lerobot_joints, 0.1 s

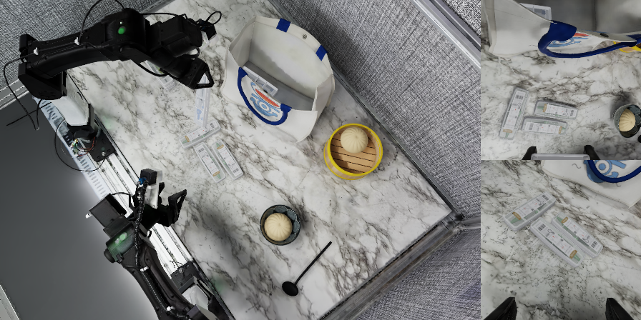R joints 96 71 50 -47 52 43, 110 -44 175, 77 30 -56, 51 -81 28, 63. L joints -30 95 112 -75 2 -49, 332 106 299, 43 -29 -86, 22 -89 41, 34. Camera 146 -298 1167, 15 21 -97, 81 -59 0
{"right_j1.pos": 95.7, "right_j2.pos": 70.7, "right_j3.pos": 50.1, "right_j4.pos": -46.8, "right_j5.pos": 52.4, "right_j6.pos": 43.0, "right_grip.pos": 67, "left_j1.pos": -29.8, "left_j2.pos": 95.4, "left_j3.pos": 111.6, "left_j4.pos": -75.4, "left_j5.pos": 2.3, "left_j6.pos": -48.8, "left_grip.pos": 36}

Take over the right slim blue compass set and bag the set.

{"right_j1.pos": 98.2, "right_j2.pos": 69.9, "right_j3.pos": 48.5, "right_j4.pos": -53.7, "right_j5.pos": 53.7, "right_j6.pos": 48.4, "right_grip.pos": 68, "left_j1.pos": -27.3, "left_j2.pos": 99.4, "left_j3.pos": 120.1, "left_j4.pos": -75.5, "left_j5.pos": 1.3, "left_j6.pos": -40.7, "left_grip.pos": 29}
